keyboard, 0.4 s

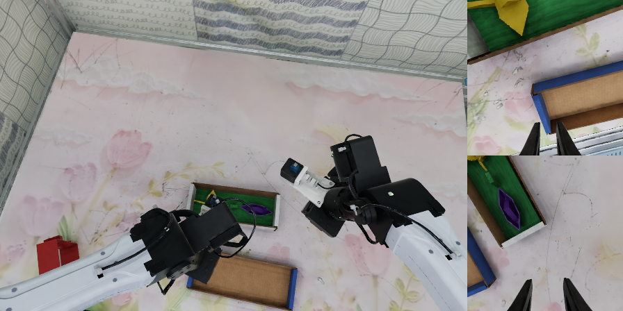R 164 657 143, -27 94 19, 58 1 81, 33. L -67 690 42, 7 100 0, 90 -7 -42, 18. Camera 767, 1 94 35, 100 -1 0

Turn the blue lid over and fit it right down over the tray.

L> a1 f2 s8 k1 q4 j1
